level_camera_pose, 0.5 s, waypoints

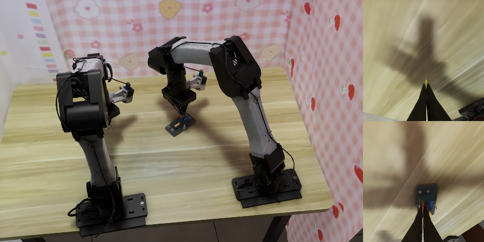R 1 938 790, 11 99 -13, 66 -17 -73, 3. L -243 923 729, 0 100 -1, 68 -1 -74, 3. Camera 980, 0 78 62, 100 0 0
R500735448511599487566483427003 L439731432500600499568499426003

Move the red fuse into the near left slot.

R500733448511599487566483426000 L439731432500600499568499426000
